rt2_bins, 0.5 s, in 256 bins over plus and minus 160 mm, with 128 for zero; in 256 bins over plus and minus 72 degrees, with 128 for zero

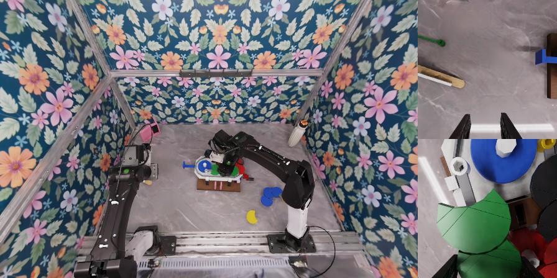R 295 -20 144, 6 15 -99, 92 -39 0, 59. L 259 312 207, 54 -1 -84, 0 -100 2, 31. Camera -119 62 883, 64 -1 -77, -1 -100 0

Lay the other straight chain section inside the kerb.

0 128 125 118 128 128 127 113 128 128 128 128 128 127 169
